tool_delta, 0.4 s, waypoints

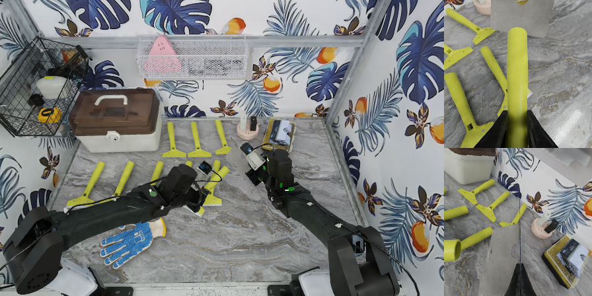R 96 706 521, -39 40 83, 75 -38 54, 1. L -58 753 422, 48 70 54, 75 0 -67, 22. Camera 883, 0 78 63, 100 0 0

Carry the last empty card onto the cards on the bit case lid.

R486607543455487534499 L538537635537502466478
